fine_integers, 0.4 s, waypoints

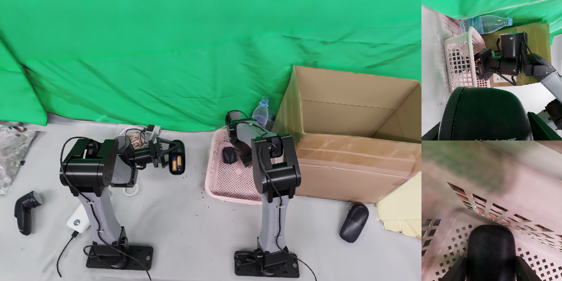R 381 -206 19, 12 -42 -90, -94 -34 3, 54. L 337 83 125, 28 -96 -2, -11 -6 99, 76. Camera -109 -40 877, 55 0 -84, 4 -100 2
38087,-20569,1876,23050,-16040,5060,5358,33737,8295,12489,15981,1328,3191,7646

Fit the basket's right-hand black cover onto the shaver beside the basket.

32689,-17310,4213,23383,-15968,5308,4656,33730,8282,12473,15983,1339,3174,3581
